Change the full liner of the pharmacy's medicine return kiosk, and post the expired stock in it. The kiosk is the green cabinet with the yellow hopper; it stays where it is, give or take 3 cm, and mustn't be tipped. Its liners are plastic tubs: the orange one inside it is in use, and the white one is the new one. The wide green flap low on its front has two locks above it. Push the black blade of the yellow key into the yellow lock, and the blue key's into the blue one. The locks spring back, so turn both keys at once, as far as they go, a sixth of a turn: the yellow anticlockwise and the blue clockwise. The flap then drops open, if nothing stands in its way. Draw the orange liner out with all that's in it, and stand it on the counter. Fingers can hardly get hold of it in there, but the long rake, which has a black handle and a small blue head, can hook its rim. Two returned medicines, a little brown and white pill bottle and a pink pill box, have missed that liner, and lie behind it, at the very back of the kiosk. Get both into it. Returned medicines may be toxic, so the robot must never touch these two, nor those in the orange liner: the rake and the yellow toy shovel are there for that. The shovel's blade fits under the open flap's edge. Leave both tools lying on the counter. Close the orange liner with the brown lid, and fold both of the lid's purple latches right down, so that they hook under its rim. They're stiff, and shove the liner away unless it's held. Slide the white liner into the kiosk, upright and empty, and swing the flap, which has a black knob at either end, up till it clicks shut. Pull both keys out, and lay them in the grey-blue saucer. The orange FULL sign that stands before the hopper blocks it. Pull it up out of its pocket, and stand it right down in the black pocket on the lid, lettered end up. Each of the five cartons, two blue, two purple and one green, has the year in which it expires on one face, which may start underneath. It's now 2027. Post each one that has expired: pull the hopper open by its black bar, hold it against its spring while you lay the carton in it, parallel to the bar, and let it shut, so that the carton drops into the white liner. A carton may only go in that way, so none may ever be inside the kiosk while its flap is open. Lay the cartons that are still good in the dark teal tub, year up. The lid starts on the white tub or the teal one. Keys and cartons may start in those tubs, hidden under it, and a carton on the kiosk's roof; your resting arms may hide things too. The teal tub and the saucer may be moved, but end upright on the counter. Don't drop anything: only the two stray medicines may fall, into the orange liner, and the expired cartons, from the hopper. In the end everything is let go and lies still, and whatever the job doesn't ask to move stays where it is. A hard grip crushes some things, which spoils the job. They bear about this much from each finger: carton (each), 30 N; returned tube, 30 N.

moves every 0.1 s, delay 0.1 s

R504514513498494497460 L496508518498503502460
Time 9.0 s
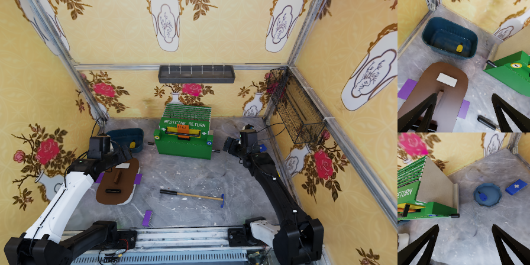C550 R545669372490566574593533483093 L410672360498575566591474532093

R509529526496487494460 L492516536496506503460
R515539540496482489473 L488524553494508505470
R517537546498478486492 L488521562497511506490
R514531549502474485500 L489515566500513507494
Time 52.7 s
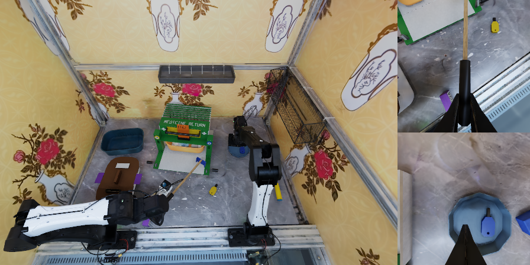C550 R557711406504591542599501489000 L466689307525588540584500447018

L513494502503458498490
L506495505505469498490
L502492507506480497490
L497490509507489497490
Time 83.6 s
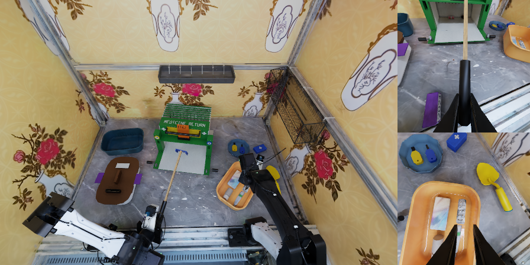C550 R570697340530586541587493451027 L462700300532551580594496465018

R539499519518458502528 L510491500513509496490
R545496523521458498515 L510486501508503495490
R552491524523459494500 L507488501506502495490
R553498519521462492500 L505490501505501496490
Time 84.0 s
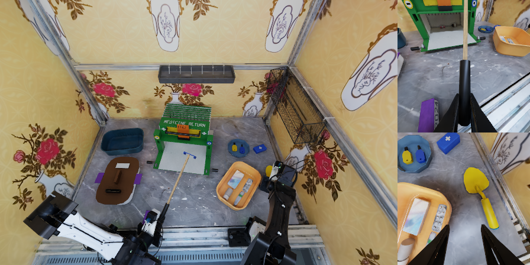C550 R590702337516585550594503466055 L463701300541543581589501455018

R554503514519465490500 L504491501504501496490
R537492517518472488500 L503491501503500496490
R522479521518478487500 L503491501503500496490
R509472523517484487500 L503492501503500497490
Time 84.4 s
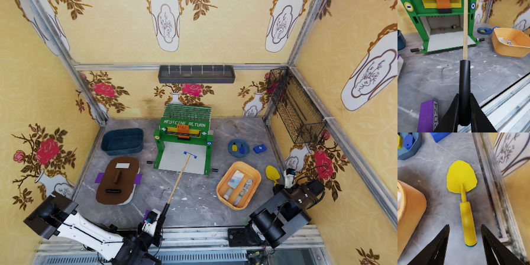C550 R604711334502583556599508485055 L464700300541541581589501455018

R506474521514489491500 L502494500502500497490
R506477518512492493500 L502496500
R506478516511494494500 L501498500
R505481514510495495500
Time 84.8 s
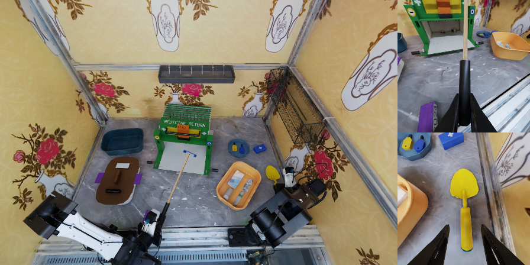C550 R605709337501580561600503494055 L464699300542538582589500454018

R502487509507497497500
R500493505504498499500
R500497502
hold
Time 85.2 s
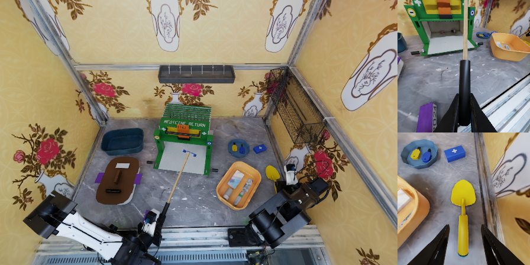C550 R606705340501575566600500498055 L464698300543538582589499454018

hold
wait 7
R498511499499501502500
R497521498499501504500
R497527498499501504500
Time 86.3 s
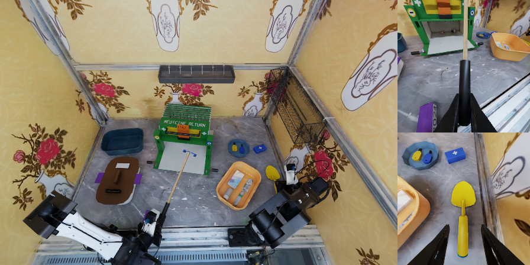C550 R606705340501574567600499499055 L464698300543538582589499454018

R495530497499501504500
R496526498
R498523499
R498523499
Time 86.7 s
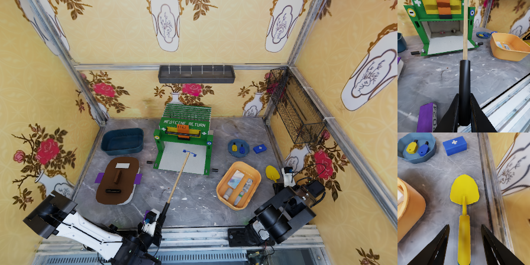C550 R606712340499575566600502499055 L464698300543538582589499454018

R497524499
R497518499
R498511499
R498506500
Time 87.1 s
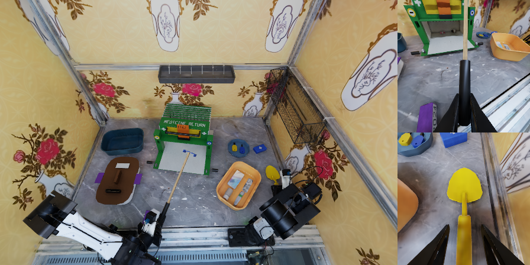C550 R606717340500575566600501499055 L464698300543538582589499454018

R497506499
R495506498500501503500
R494507497500501503500
R494506497500501503500
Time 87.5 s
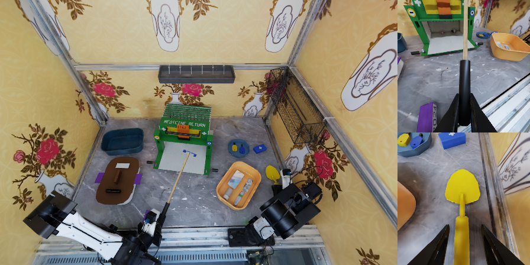C550 R606718340501575567600500499055 L464698300543538582589499454018

R496504498
hold
hold
hold
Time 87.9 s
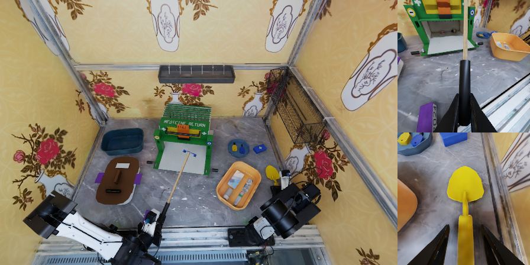C550 R605719340500575567600502498055 L464699300543538582589499454018

hold
hold
R499501500500500501460
R499501500500500500460
R499501500500500500464
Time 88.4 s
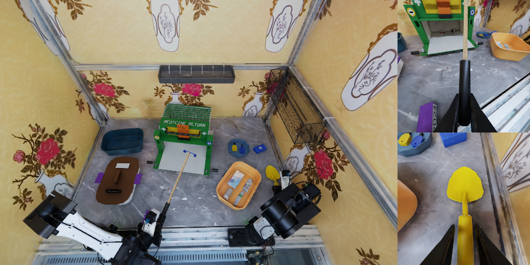C550 R605719340499574567600503498030 L464699300543538582589499454018

R500500499499500500477
R500501499499499500478
R500501499499499500478
R497485496 L508503498490497506490
R494469493 L516507497479493511490
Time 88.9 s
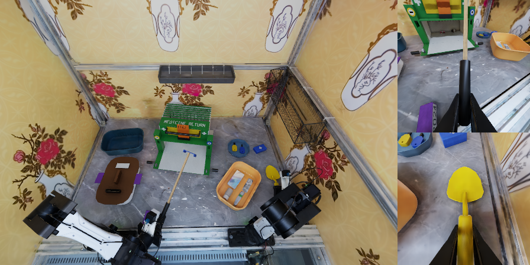C550 R605719340499574567600503498023 L464699300542539582589499454018

R493463491 L522504498473490513490
R495463492 L521503497471491514490
R495478494 L517504497472492514490
R494490496 L516504497472492514490
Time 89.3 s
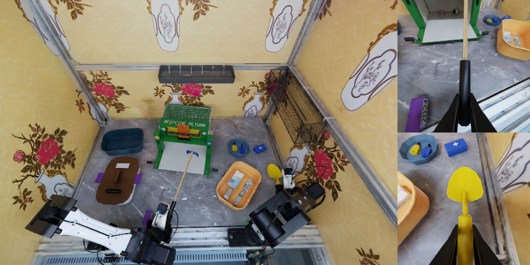C550 R604710338501574567600502497023 L471698301531558575593496464018

R497493499 L517502506476492513490
R501492501 L517501515479492511490
R503491503502499497490 L516503527486495507490
R504490503502499497490 L517504535491498503490
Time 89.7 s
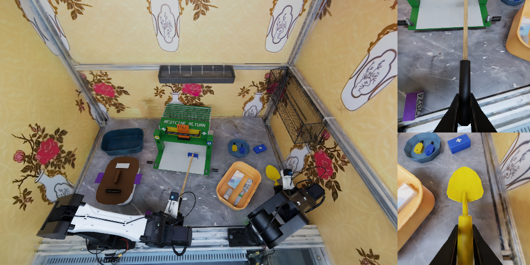C550 R601710336497576565600506497023 L479698305515578561597498478018

R505491503502499497490 L517505540495500501490
R504492503502499497490 L522502544498500499490
R502496502 L527499548
L529496551500501496490
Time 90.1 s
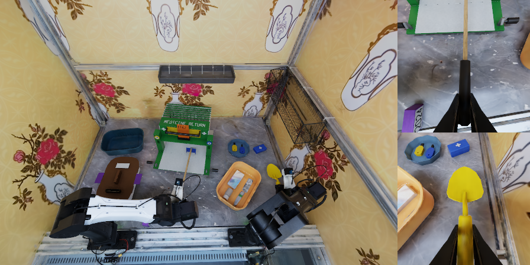C550 R603708337499575566600503498023 L481701319507582557599503483018

L530495554500501496490
L530495555501500496490
L527494551502501496490
L523492548503501497490
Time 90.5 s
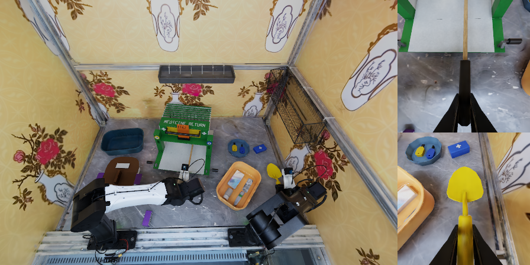C550 R602708337499575567600503498023 L486701336505582556599503487018

L518492531502502497490
L515492518502502497490
L512494506501502497490
L510495504501501496490
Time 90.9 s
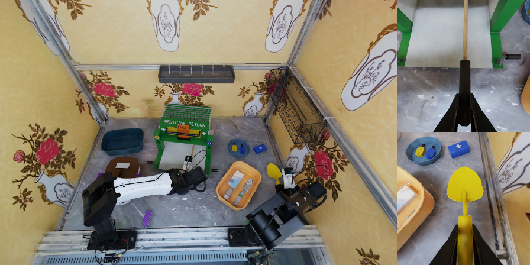C550 R602708337499575567600503498023 L489701345505582558599504486018

L510495504501501496490
L510495504501501496490
L509496504501501496490
L507497503501500497490
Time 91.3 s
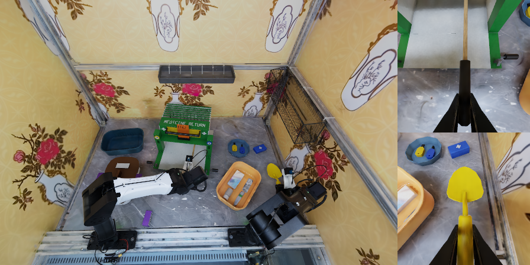C550 R603707337499575567600503498023 L490700346507581558599502485018

L503499502
hold
hold
hold
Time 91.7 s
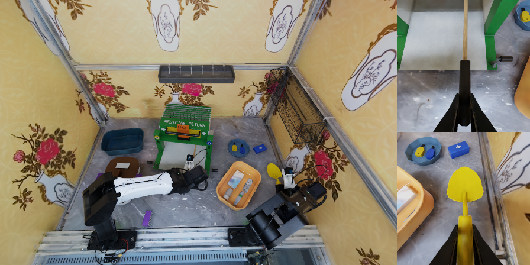C550 R603707337499574567600503498023 L492700346508581558599501485018

hold
L500500509
L501500518
L502499526
L503499528
L504499527
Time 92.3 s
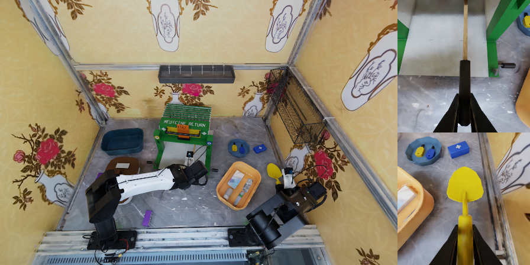C550 R603707337499574567600503498023 L492700352507581558599500487018

L505499525
L505500525
L504499526
L503500517
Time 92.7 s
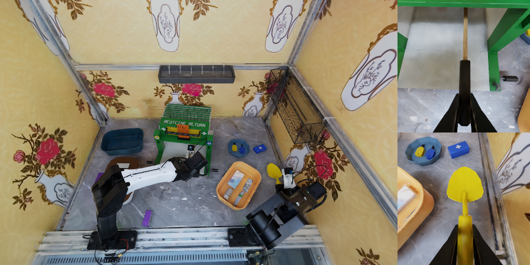C550 R603707337499574567600503498023 L493700361507581558599500488018

L502500508
L500510498499502502490
L497521495498502503490
R497502498499500502490 L497526495498502502490
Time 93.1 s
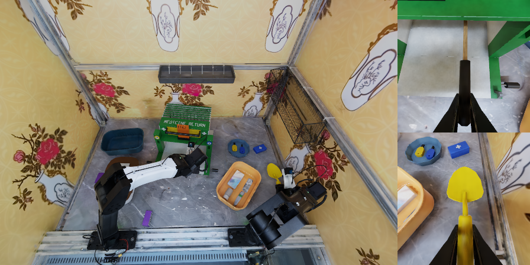C550 R603707337499574567600503498023 L493700365507581558599500487018

R495503497498500503490 L496529494498502503490
R478491486497499505490 L497528495498501502490
R461479475497499507490 L499525496
R441478472497495505490 L498519496
